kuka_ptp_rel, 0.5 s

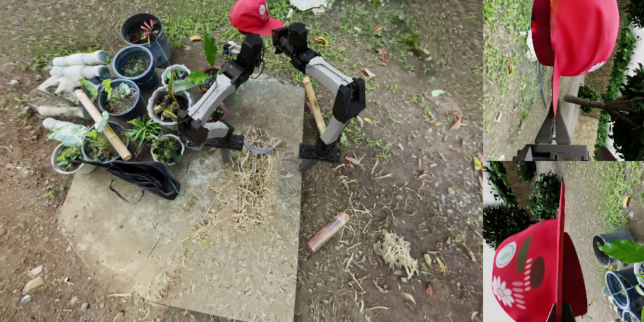R joints 39 96 79 1 5 100, 426 72 797, 80 53 -27, -31 -1 -95, 3. L joints -33 55 64 -29 -24 -103, 305 139 850, 94 -11 -32, 32 4 95, 49. Camera -410 110 1578, 28 3 -96, 13 -99 1

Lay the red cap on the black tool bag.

R: GRIP(0.0)
L: PTP_REL {A1 4.68, A2 9.99, A3 -3.15, A4 15.55, A5 4.28, A6 2.06}
L: GRIP(32.6)
